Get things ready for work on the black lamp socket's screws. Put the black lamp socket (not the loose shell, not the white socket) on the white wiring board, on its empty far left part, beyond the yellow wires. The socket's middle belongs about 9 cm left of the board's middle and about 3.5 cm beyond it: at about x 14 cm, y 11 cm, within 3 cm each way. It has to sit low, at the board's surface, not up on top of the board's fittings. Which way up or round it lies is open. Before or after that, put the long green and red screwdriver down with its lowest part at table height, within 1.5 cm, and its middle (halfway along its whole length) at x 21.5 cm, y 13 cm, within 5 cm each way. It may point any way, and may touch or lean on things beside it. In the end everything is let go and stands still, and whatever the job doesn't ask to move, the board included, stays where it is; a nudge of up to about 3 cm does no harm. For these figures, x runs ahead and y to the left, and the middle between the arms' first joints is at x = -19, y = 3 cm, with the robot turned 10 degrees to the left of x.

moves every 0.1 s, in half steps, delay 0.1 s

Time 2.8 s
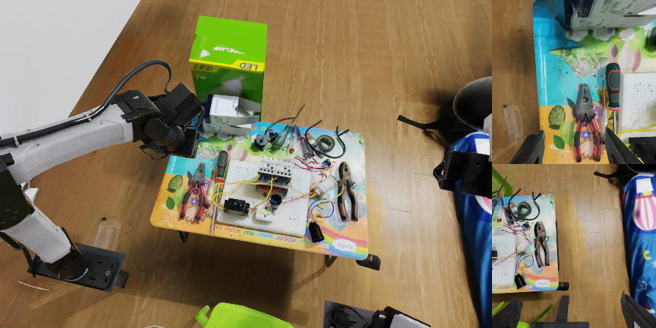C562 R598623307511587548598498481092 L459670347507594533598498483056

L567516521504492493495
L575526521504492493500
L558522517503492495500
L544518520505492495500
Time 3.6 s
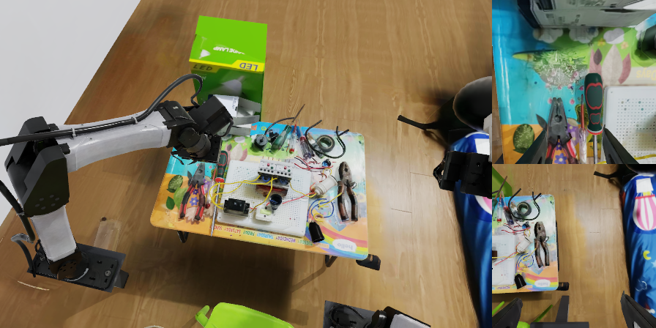C562 R598623307511587548598498481092 L472682350508594532599497485052

L529502518505496495500
L529498518505496495500
L529498518505496495500
L529500518507496494500
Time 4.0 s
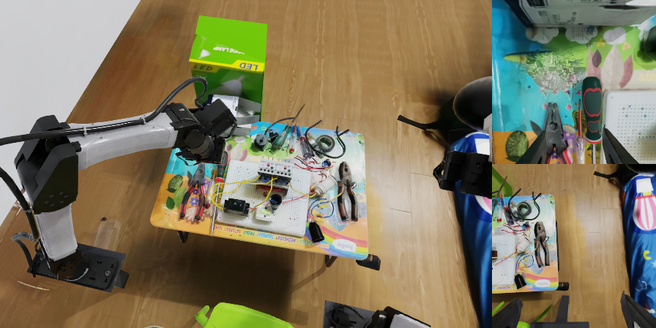C562 R598623307511587548598498481092 L474685351507594532599497485052

L529502516507496494500
L524496515505496495500
L517492512505496497500
L518488514505496495500
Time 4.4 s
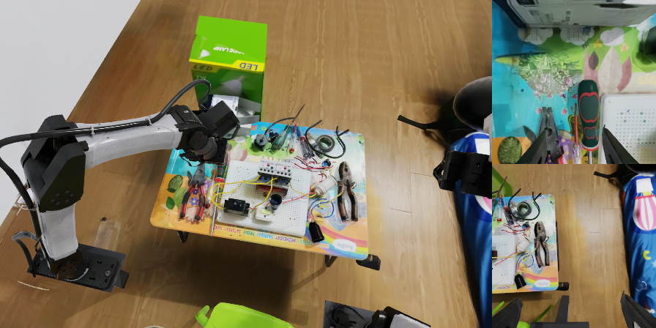C562 R598623307511587548598498481092 L475687352508594532599497485052

L517486512505496495500
L517486512505496495500
L515488513505496495500
L513490509505496497500
L508496506
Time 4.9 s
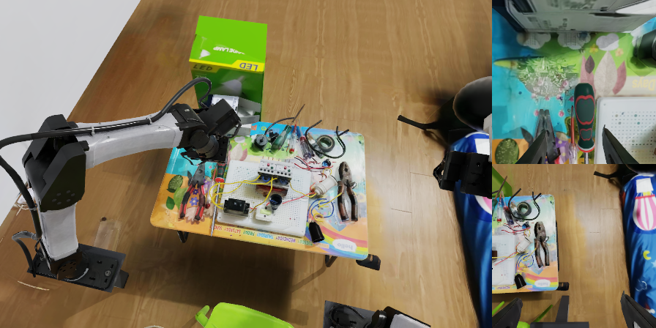C562 R598623307511587548598498481092 L477686353509594533599496486052

L505498505
hold
hold
hold
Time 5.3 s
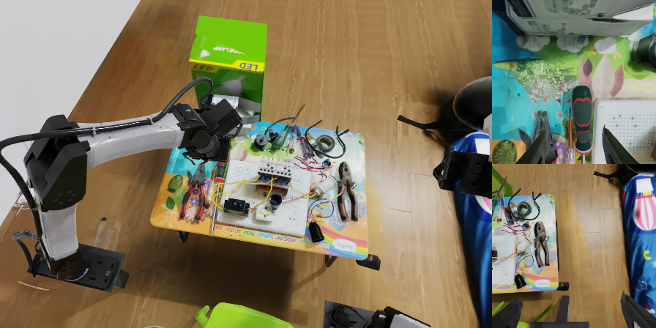C562 R598623307511587548598498481092 L478685353509593535599495487052

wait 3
L507520511500496500500
L513538518498494500500
L513550519498492500500
L508546517499490502500
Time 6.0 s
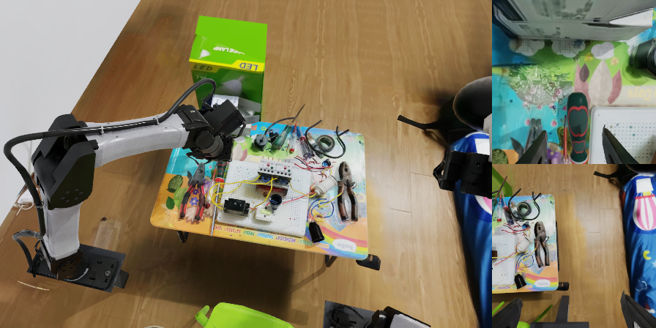C562 R598623307511587548598498481092 L480689355509593535599495488052

L505524511498492500500
L503516512
L500514510
L500518508
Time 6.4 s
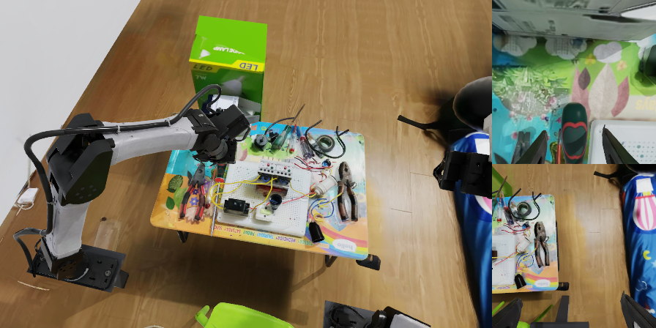C562 R598623307511587548598498481092 L482694357508593535600495491052

L496522507
L494522508
L492522508
L491522506
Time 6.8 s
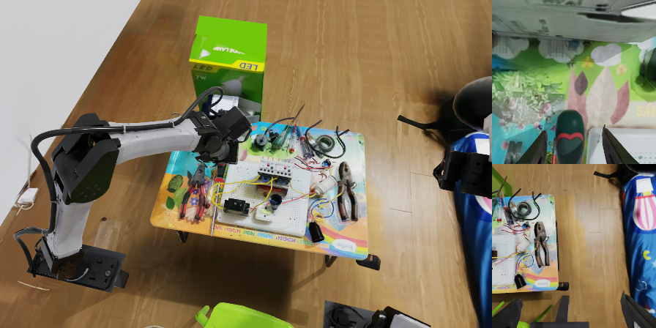C562 R598623307511587548598498481092 L483697358508593535599495491052

L489518505
L486514503
L486512503
L486510503
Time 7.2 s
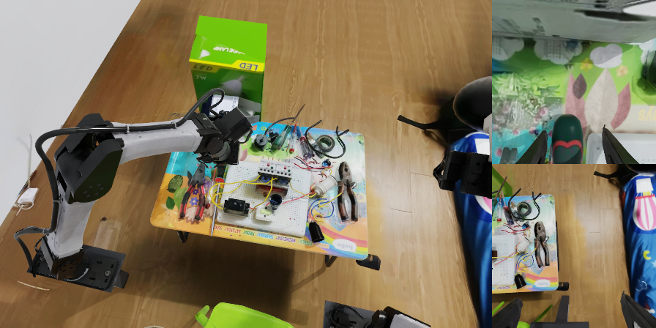C562 R598623307511587548598498481092 L483698358508593536599494491052

L486510501
L491508498
L493508496
L494508493
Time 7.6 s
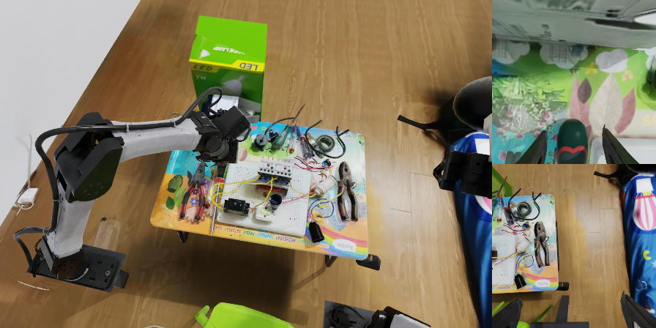C562 R598623307511587548598498481092 L482698359508593536600494493052

L494508493
L497506495
hold
hold
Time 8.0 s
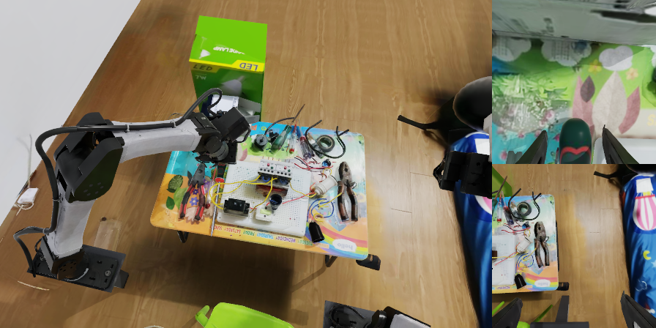C562 R598623307511587548598498481092 L481699359507593535600495493052

hold
L500500498500502500460
L500500498500502500460
L500500498500500500471
L500498498500500500471
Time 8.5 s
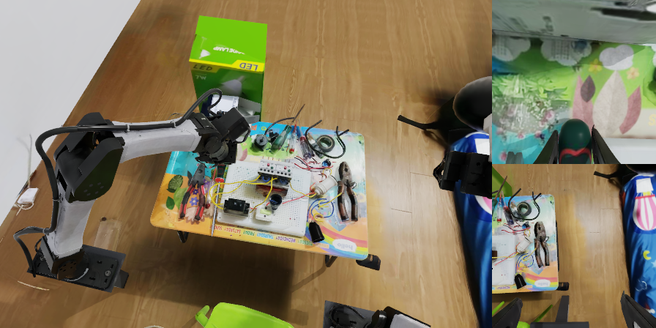C562 R598623307511587548598498481092 L481699359507593535600495492030

L500498498500500500471
L507488511506500501490
L513478521512500499490
L514462532516498498490
L512446542520498499490
L495440548520498497490
L478440546516498496490
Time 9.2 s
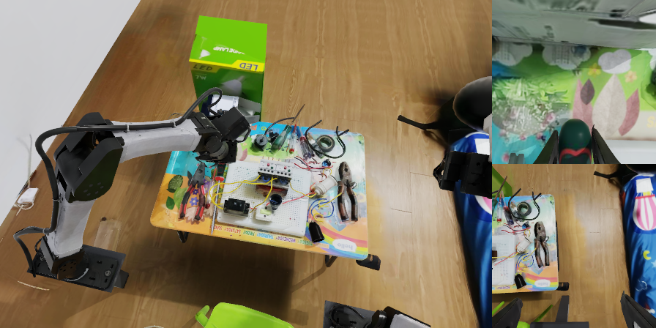C562 R598623307511587548598498481092 L481698360507593537600496492030

L462436536507498496490
L454424522501500496490
L462396503493502496490
L469376493488504495490
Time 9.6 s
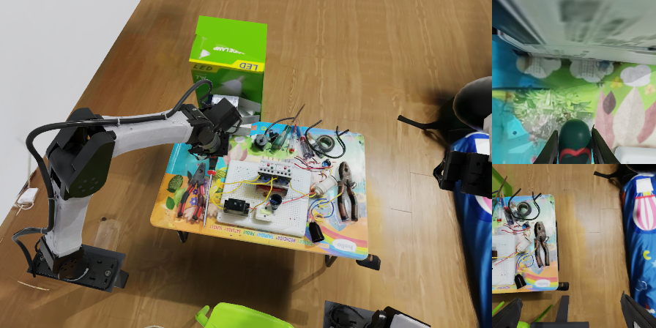C562 R598623307511587548598498481092 L473696363502594535600500493030

L499390502497502486490
L525406517509502479490
L525428517512502483490
L520440514509500485490
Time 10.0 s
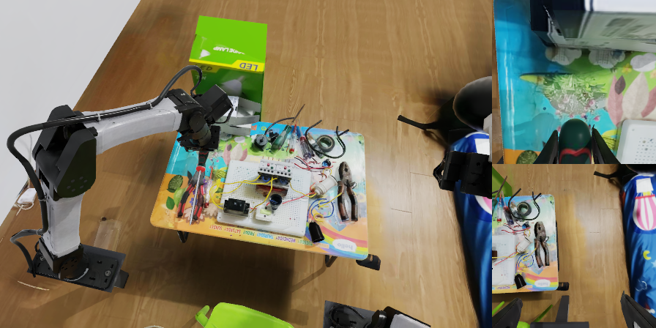C562 R598623307511587548598498481092 L469688361501596527600501492030

L518442514509500487490
L518440516511500487490
L514446515510500489490
L508462508506500492490
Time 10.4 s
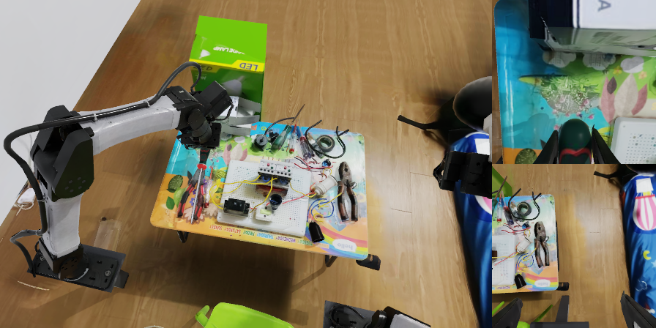C562 R598623307511587548598498481092 L471683362506595530600497492030

L503484503
hold
L498506500
L498506500
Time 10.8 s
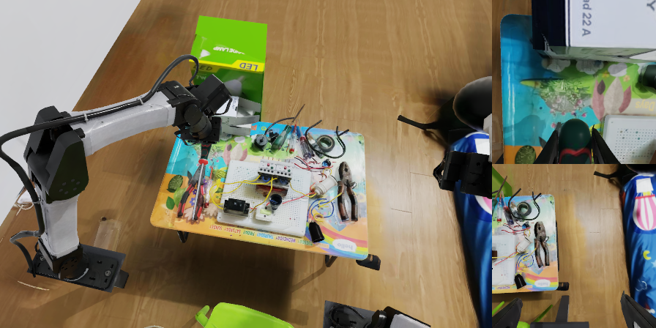C562 R598623307511587548598498481092 L472680363507595532600495492030

L498506500
L500504500
L500504500
L500504500
L500504500
L502504500
L500504500
L488504503500484498490
L474502504499470496490
L463502507499456494490
L454500505501448494490
L447500503501444494490
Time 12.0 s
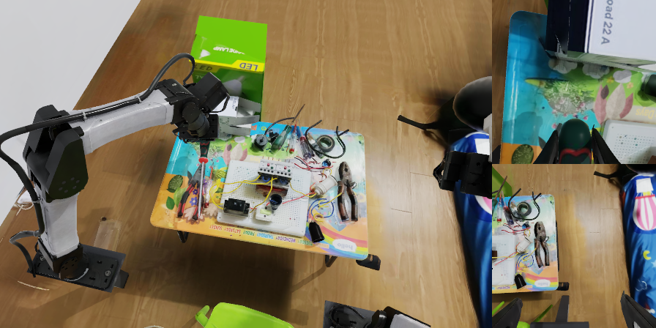C562 R598623307511587548598498481092 L469680364506595532600492504030

L444498499501444496490
L443496502501442498490
L443498502501442498490
L443500502502440500490
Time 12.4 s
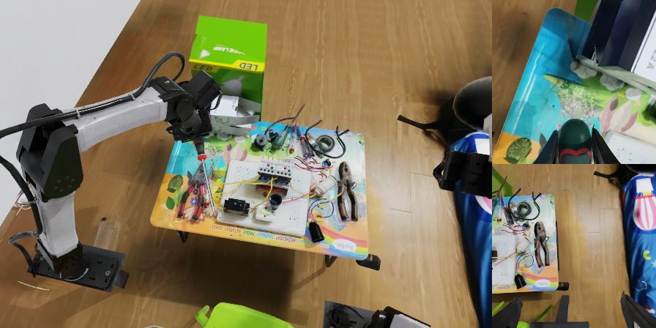C562 R598623307511587548598498481092 L463680366501595532595489529030

L443502502502440501490
L443502504503440503490
L446502507505442503490
L451506512507442502490
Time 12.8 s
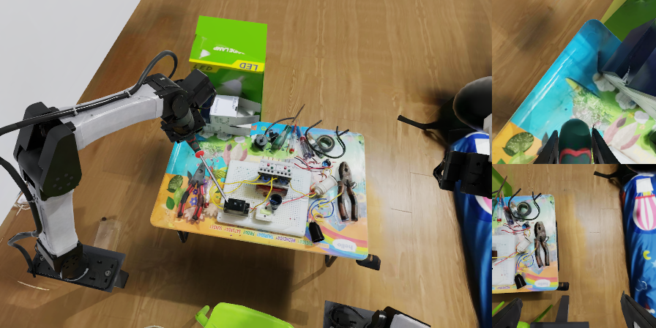C562 R598623307511587548598498481092 L456681366491595529582490556030

L454508515507442502490
L459516518505442503490
L463524526505440503490
L469540526503440505490
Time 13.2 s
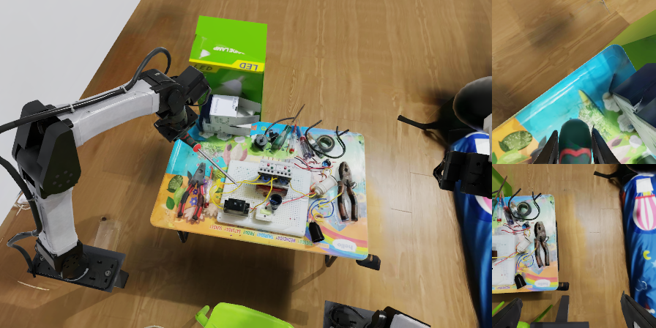C562 R598623307511587548598498481092 L451680369486595528567488574030

L473548525501442506490
L497556521501444506490
L521560518501444506490
L543554508501460506490
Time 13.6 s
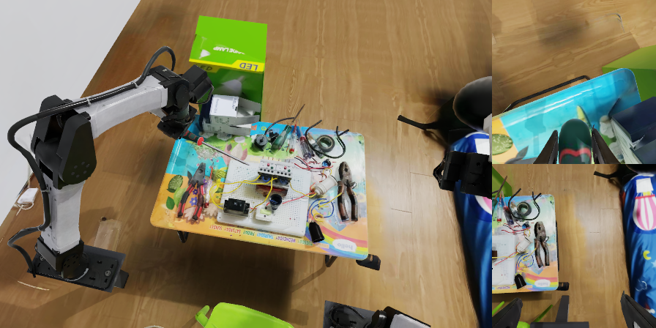C562 R598623307511587548598498481092 L449685373478595522544489589030

L553548499503474503490
L557536490503486503490
L549528490501490504490
L537528491499492504490
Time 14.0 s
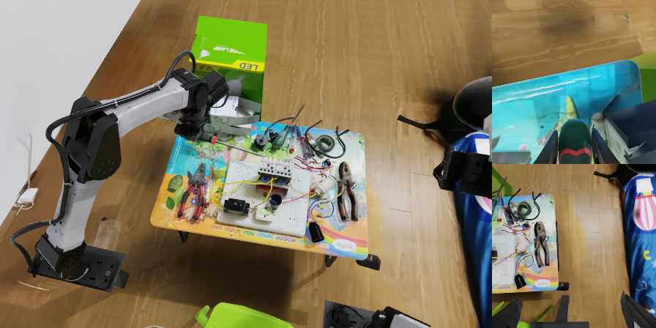C562 R598623307511587548598498481092 L459690374476595520533489594030

L525536492499494504490
L516540490499494506490
L512540491499496506490
L511538493499498504490
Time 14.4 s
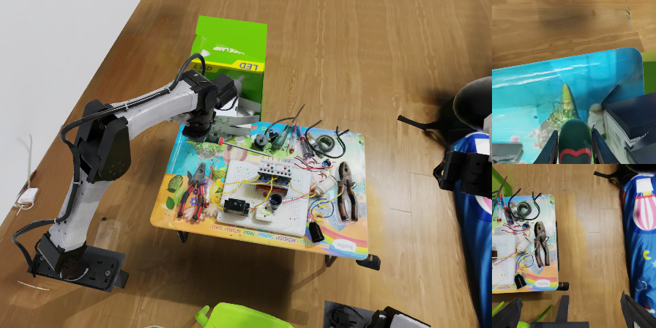C562 R598623307511587548598498481092 L461693374476595519531489594030

L511536493
L511536493
L512538491
L510534491
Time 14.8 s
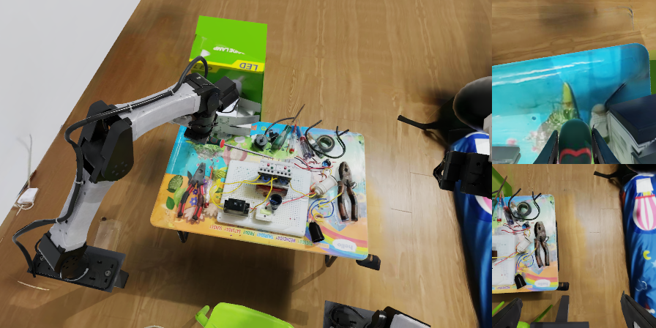C562 R598623307511587548598498481092 L462695373475595519531490594030

L508530492
L506526492
L506526492
L504524493
L504524493
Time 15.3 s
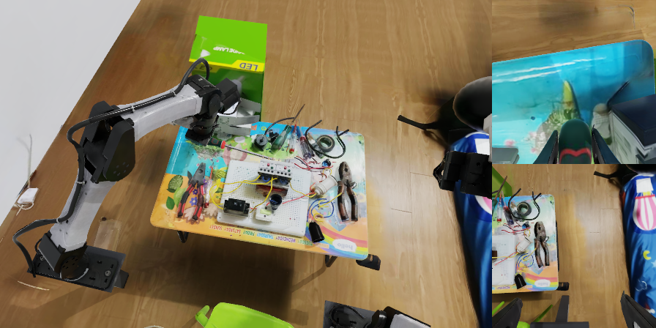C562 R598623307511587548598498481092 L463696373475595518531490595030

L502522493
L499514496
L496508499
L496502501
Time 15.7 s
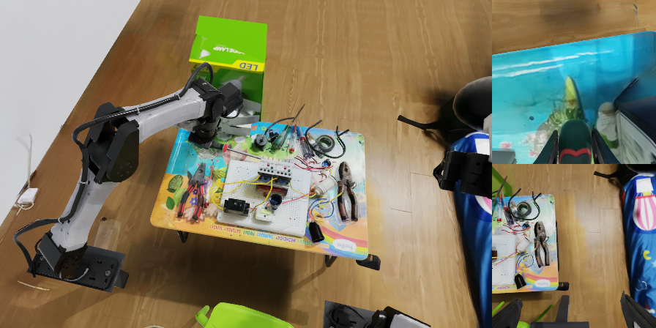C562 R598623307511587548598498481092 L464699372474595518531491595030

L496500501
L496500499
hold
hold
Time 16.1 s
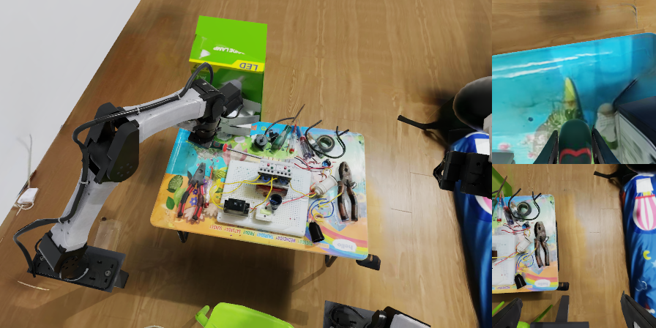C562 R598623307511587548598498481092 L464698372474595518531490595030

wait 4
L498502499498500500517
L498502499498500500517
L500502498498500500514
hold
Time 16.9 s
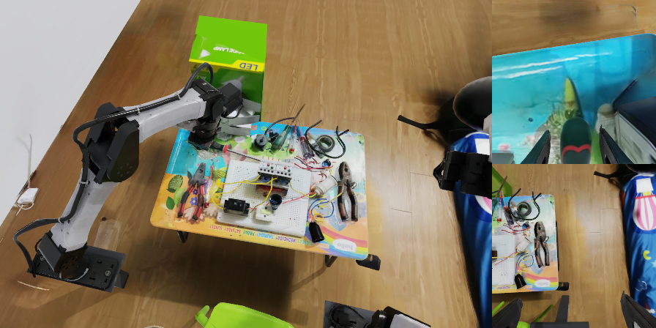C562 R598623307511587548598498481092 L464698372474595518531490595046

hold
hold
R479522497496494499494 L505480497
R457542494491490498494 L508458492
R442556490487486497500 L517438492
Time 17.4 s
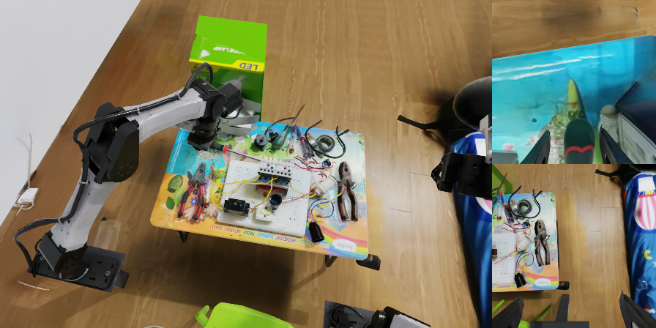C562 R594627307509588546599498485086 L462697371471594516531493595046

R461536491493494498500 L522450497505502495500
R465534490493496496493 L502448493505510497500
R459542492493494496493 L480440484504518499500
R446554489488490495500 L462422478504524499500
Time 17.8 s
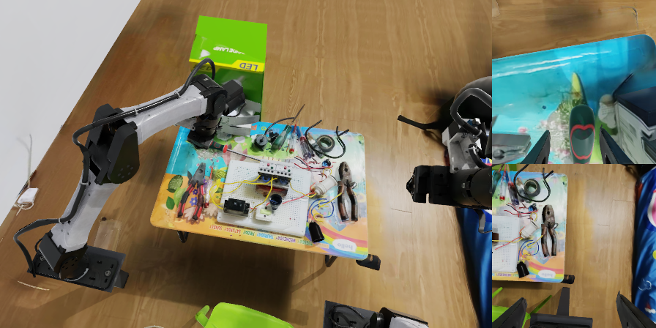C562 R586635305506591540600497493080 L462693368470594515534496594046

R465536490493496496500 L473420490507522496500
R467536492493496496493 L467420492507526496500
R459542493495494495493 L454432489504530501500
R446554491491490496500 L438434482503534503500
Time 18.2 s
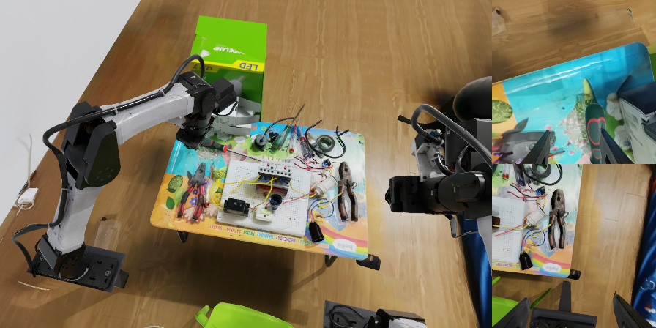C562 R579642304505593535600495500075 L458685365472594519543495590046

R465538492493496498500 L451442493504528501500
R465538492493498496494 L451438493504528501500
R457544494493494496494 L446440489505532503500
R446556491489492497500 L434438483503536503500
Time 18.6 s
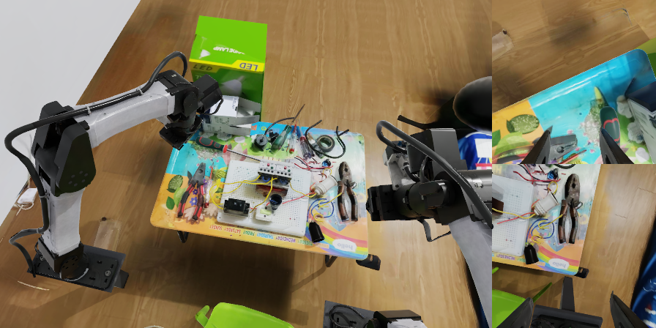C562 R571650302503595530600494508069 L450680362473594521556497583046

R466540494493496496500 L451442492506528501500
R464544494491496496493 L451442492506530501500
R457550494491494496493 L445446487505532503500
R446562491486492495500 L436442481503536505500
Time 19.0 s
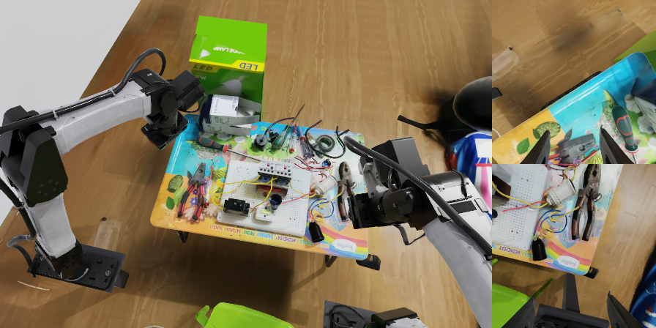C562 R563658301503597525599493515063 L442674358476594525567498574046

R463546493489496497500 L452448489505528503500
R466546494491498496495 L452448489505530503500
R458552498493496496495 L445452485503532503500
R451562493491494496500 L436448481503534503500
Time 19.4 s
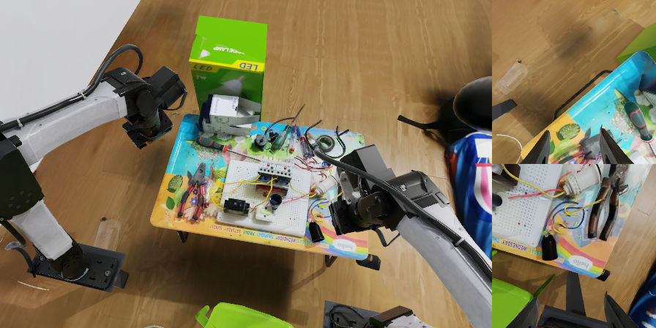C562 R555666299502598519597493522058 L434668355477593527577500564046

R466550494491498496500 L451452485504528501500
R476542496495502497500 L461458485502528501500
R477538499 L465468484500524502500
R481540497 L465470484499522502500
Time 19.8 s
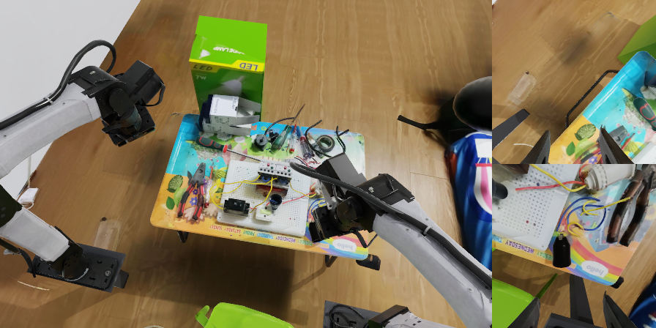C562 R549674299502599516596493526057 L427662354479593531584501554046

R485534498497502497500 L469470483500520500500
R489528498 L475474483500518500500
R490524500 L478478485500514498500
R491522498 L480480484500512498500
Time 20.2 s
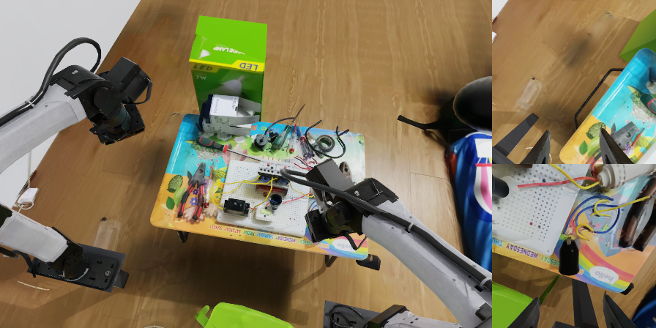C562 R546679298502599515596494526057 L423659352480592533589502546046

R491522498 L482482486500512498500
R492520500 L482482486500510498500
R494520499 L482482486500510498500
R496516499 L486484487500508498500
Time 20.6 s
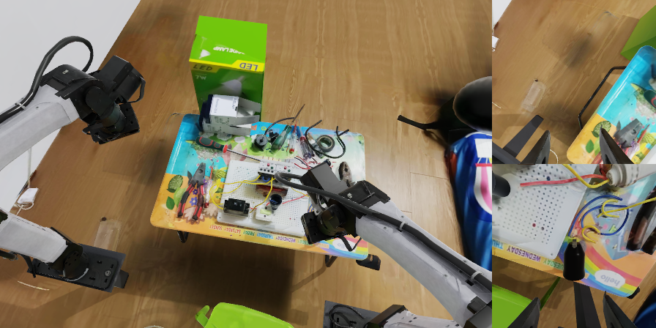C562 R544682298502599515596494526057 L420657351481592533591504542046

R500512498 L491486488501506496500
R500508500 L493490489501504496500
R502506501 L493490489
R502506501 L496490491
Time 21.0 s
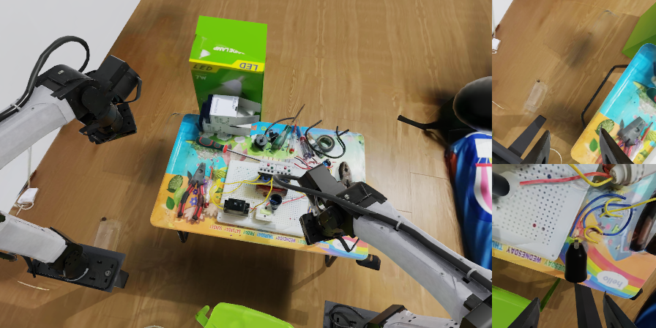C562 R544682298503599514596494526057 L419657351481592533591505540046

R502506501 L496488493
R502504500 L497490495
L497496497
hold
